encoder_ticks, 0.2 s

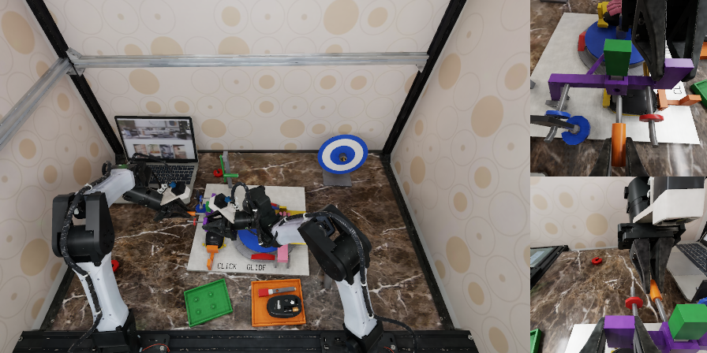R joints 41 118 62 39 -46 -9, 313 118 131, 4 98 -21, 100 -5 -6, 25. L joints 4 117 86 -67 52 98, 365 196 107, -4 -79 -62, -100 2 4, 13. Camera -135 -54 879, 65 0 -76, -1 -100 0
2516,3390,2759,2495,1521,1944,25,2093,3380,3032,1283,2635,3158,13

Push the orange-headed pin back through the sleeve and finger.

2517,3391,2756,2497,1521,1945,20,2082,3389,3042,1282,2635,3156,8
